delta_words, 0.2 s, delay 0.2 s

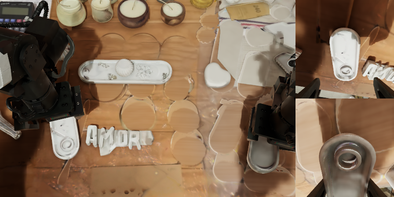R 251 567 192, -1 100 -1, 96 0 -29, 61. L -199 548 234, -1 100 -1, 97 1 25, 86. Camera 625, 0 89 46, 100 0 0

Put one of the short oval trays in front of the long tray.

R left 46 up 4 away 27 cw 19 close 16 L left 1 down 51 ccw 1 open 1
